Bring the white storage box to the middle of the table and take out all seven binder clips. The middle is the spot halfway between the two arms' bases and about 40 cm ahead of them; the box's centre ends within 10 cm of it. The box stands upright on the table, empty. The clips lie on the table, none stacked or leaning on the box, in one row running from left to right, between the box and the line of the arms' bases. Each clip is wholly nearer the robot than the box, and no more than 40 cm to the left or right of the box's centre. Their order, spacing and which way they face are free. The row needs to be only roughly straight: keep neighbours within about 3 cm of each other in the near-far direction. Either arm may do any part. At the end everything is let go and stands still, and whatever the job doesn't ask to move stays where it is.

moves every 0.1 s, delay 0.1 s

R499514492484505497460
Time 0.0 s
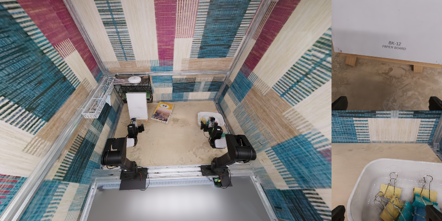C551 R590699375498525597600500502089 L428706373492547588599497511089

R497528485469510495460
R491515484459514491473
R489501485455517489494
R485497482451518489500
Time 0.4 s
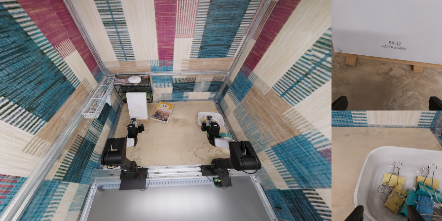C551 R587701374502542591600496499047 L428706373492547588599497511089

R482501476447517490500
R480505489462512493500
R481507504479507496500
R493512501489505497500
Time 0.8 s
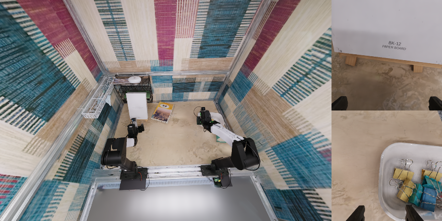C551 R575693379513570570599489493044 L428706373492547588599497511089

R502509498495504498500
R504499499499504499500
R502495501501503499500
R502495502
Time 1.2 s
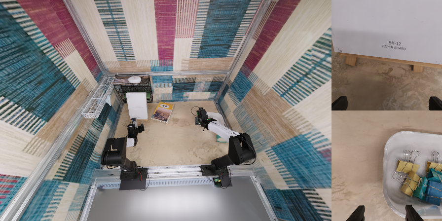C551 R574697378515575564599487492044 L428706373492547588599497511089

R502495502
R501495502
R500495502
R499497501
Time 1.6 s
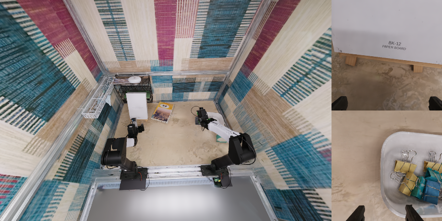C551 R575696378517575564598486490044 L428706373492547588599497511089

hold
hold
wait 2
R500506511501500501490
R500512521502500501490
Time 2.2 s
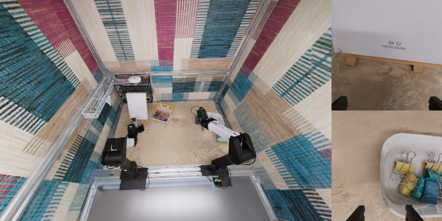C551 R575696378518574564598486489042 L428706373492547588599497511089

R502524536504500501494
R504533547505499501500
R507534542504499501500
R507530533502498501500
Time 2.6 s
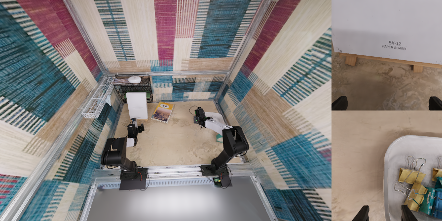C551 R575706387519575563598485488035 L428706373492547588599497511089

R504519524502497502500
R502513520502497502500
R501507514503497502500
R501504509502497501500
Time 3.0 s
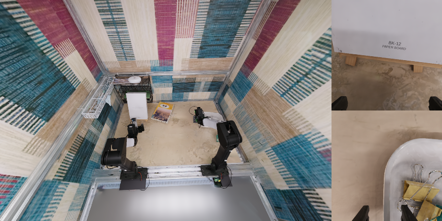C551 R577713393519575563598485488035 L428706373492547588599497511089

R500501506502498501465
R501501504501498501465
R502502503500498501486
R501503502500498501495
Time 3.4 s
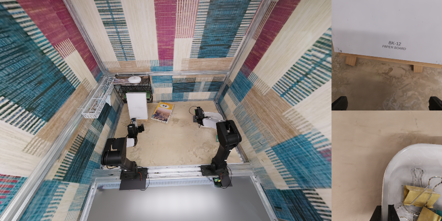C551 R577713394519574564598485489006 L428706373492547588599497511089

R500492499498498501495
R499481495497499500495
R484474490498499501495
R470469486502500501495
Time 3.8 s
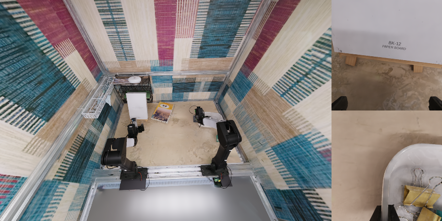C551 R576713394518576562598485490006 L428706373492547588599497511089

R456469481504500501495
R449471480506500500495
R453474480507502499495
R460476480507504498495
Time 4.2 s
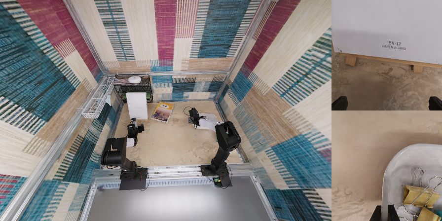C551 R560711387511579561599488497006 L428706373492547588599497511089

R463476480507504497495
R462476481507504497495
R460477482507503497495
R460479484506504497495
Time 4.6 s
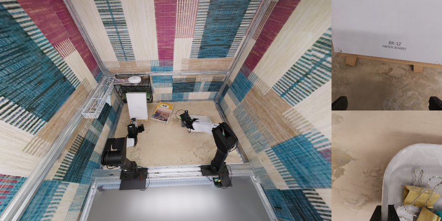C551 R543709378509579561599489500006 L428706373492547588599497511089

R461485485505504495494
R462491485504503494495
R463494486503503492495
R463493487503502492495
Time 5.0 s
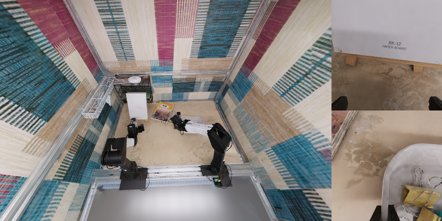C551 R524707373505578563600492502006 L428706373492547588599497511089

R462492491504502492495
R462491492504502492495
R464492492504502491495
R465493492503502490495
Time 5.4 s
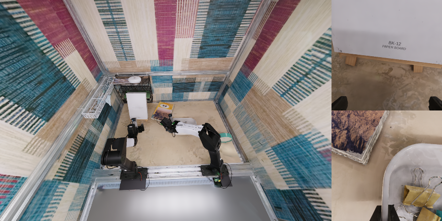C551 R506707369503578563599491505006 L428706373492547588599497511089

R466493491503502489495
R466493491503502489495
R470495494505503491495
R474498496506503493495
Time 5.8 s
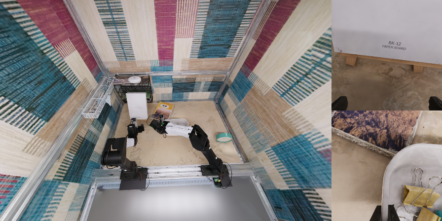C551 R487707366502578562599492507006 L428706373492547588599497511089

R490504499506503492495
R501509501506503492495
R510512502505503492494
R510514502504503494495
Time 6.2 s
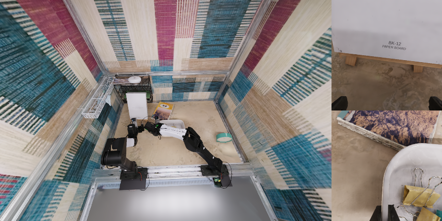C551 R479710365503577564599490506006 L428706373492547588599497511089

R509512502503502494494
R509511500503502494494
R509510500502502495529
R509508499502502495529
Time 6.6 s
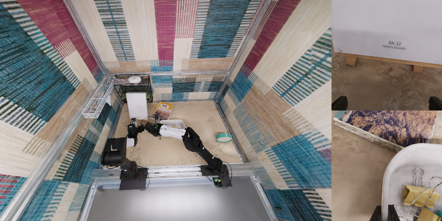C551 R480711366505575566599489505006 L428706373492547588599497511089

R509508499501501495521
R510509498501501494500
R509501490500501494500
R507491484500501495500
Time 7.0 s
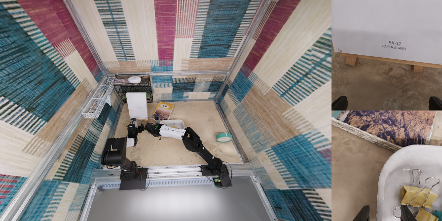C551 R481712366507574567599487504033 L428706373492547588599497511089

R507477470494499497536
R508463459490498500536
R520454462480494506520
R532447469471490513500
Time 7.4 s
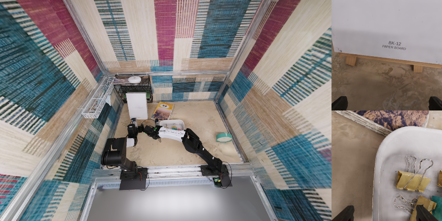C551 R482712360510576565598482505068 L428706373492547588599497511089

R547449481466488516500
R556455493465487516500
R558467498469489513500
R555476494472489510500
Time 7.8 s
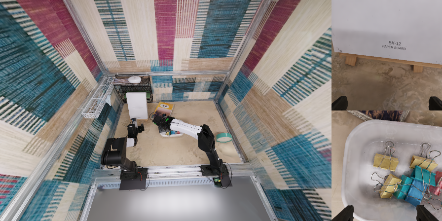C551 R498696357497592540599498513069 L428706373492547588599497511089

R542483491481492506500
R531483491488494504500
R515484489493495504500
R506485490496495504500
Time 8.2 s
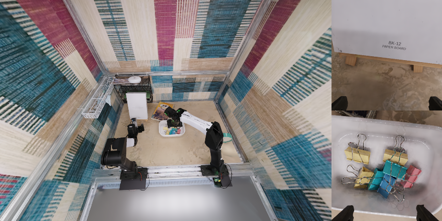C551 R513694360493597523599503515069 L428706373492547588599497511089

R502485490497496504500
R502486491498497504500
R502485492498497504500
R501485493499498504500
